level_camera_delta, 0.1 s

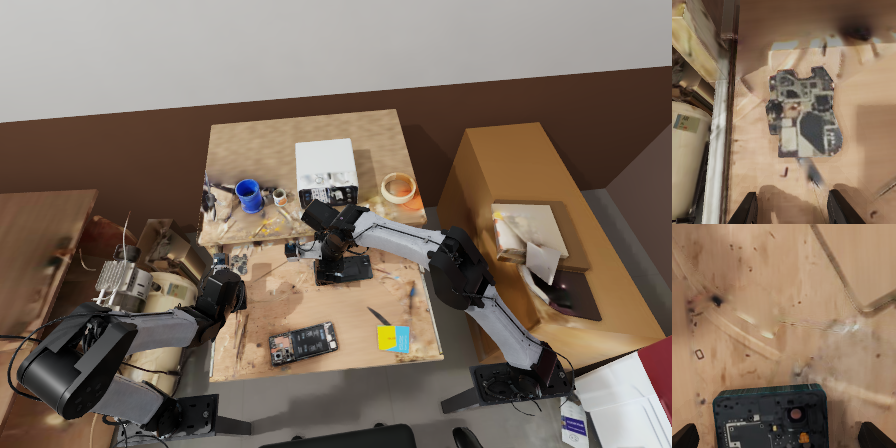R -62 864 407, -33 94 -2, -5 0 100, 94. L -301 883 364, -7 70 71, 100 3 7, 43. Camera 898, -2 85 53, 100 3 0

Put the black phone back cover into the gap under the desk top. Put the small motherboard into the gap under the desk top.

R502480497500500500499 L507478503531496497470
